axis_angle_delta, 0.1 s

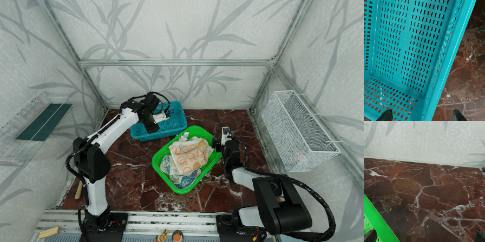R 391 -274 138, 96 -5 -29, -1 -99 11, 92. L 435 120 175, 38 -2 -93, -82 -47 -32, 56. Camera -68 -66 820, 64 3 -77, 2 -100 -2

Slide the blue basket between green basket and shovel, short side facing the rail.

right position: 0.0 0.0 0.0
left position: 0.1 -1.5 -0.8; rotation: 0.30 0.46 -0.84 8.8; gripper: 5.5
